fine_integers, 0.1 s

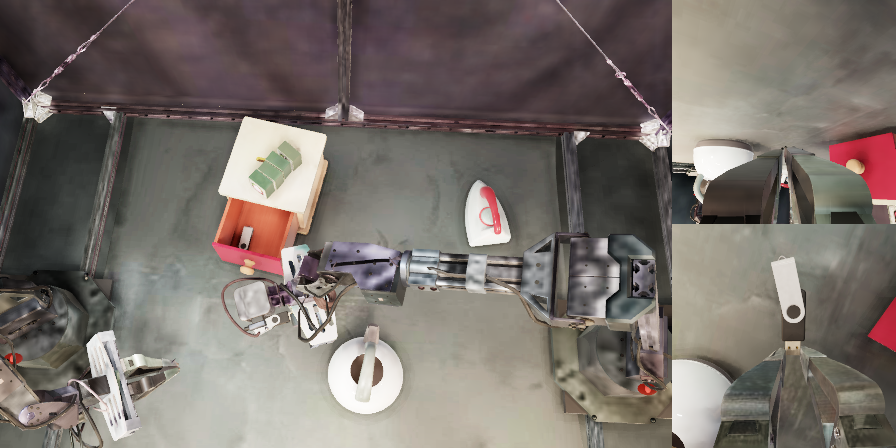R 38 56 72, -12 29 -95, 93 36 0, 11. L -60 242 74, 32 -64 -70, 89 46 -2, 0. Camera -161 -22 1037, 34 2 -94, 5 -100 0
3819,5612,7194,-16207,-23687,-2500,1109,-5988,24184,7392,12472,20686,-5423,0

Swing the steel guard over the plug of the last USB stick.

490,8992,5417,-15230,-24142,-2533,0,-2571,20275,5375,12925,20418,-5551,0
